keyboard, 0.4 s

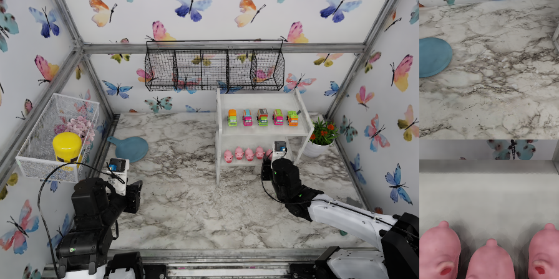R 228 691 478, -2 36 93, 100 0 2, 37. L -223 600 326, 14 50 85, 99 0 -16, 39. Camera 872, 0 77 63, 100 -1 0

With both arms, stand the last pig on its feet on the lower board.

R> d4 f6 s10 e1 l1 x1 L> x1
